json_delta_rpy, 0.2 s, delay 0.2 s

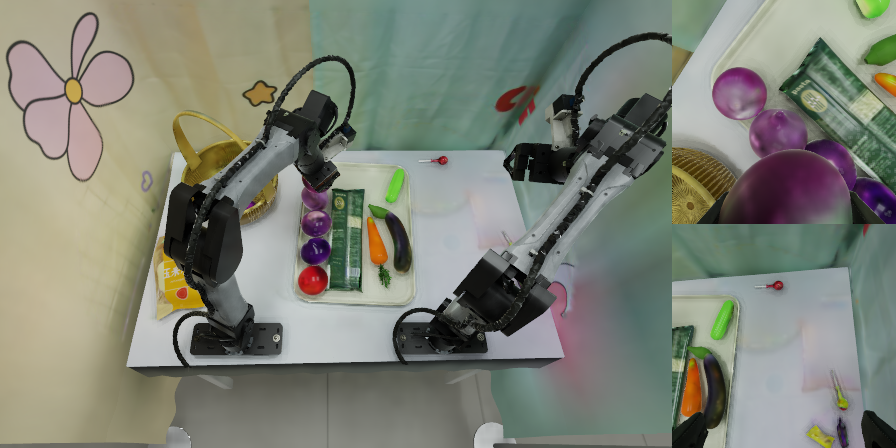R 251 -358 332, 61 7 -79, 0 -100 -9, 93. L 340 48 178, 31 -17 -94, -76 -64 -13, 65. Camera -199 30 902, 49 -2 -87, -1 -100 2

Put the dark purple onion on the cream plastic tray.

{"left": {"position": {"x": 34.4, "y": -21.1, "z": -18.7}, "rotation": {"roll": 0.6, "pitch": 1.1, "yaw": 0.9}, "grip": 0.63}}
